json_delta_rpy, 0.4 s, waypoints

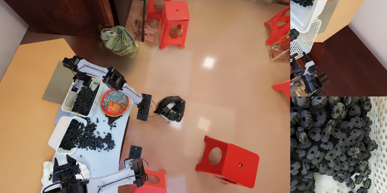R 441 -237 141, 14 34 -93, 99 -13 10, 56. L 324 203 358, 70 -54 -46, 69 35 63, 47. Camera -53 49 1115, 5 -29 -96, -98 -19 0

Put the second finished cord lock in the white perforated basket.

{"right": {"position": {"x": 21.2, "y": -9.4, "z": 34.0}, "rotation": {"roll": -3.0, "pitch": -9.6, "yaw": 0.0}, "grip": 0.60}, "left": {"position": {"x": 0.4, "y": 0.8, "z": -0.2}, "rotation": {"roll": 0.1, "pitch": 0.0, "yaw": 0.2}}}
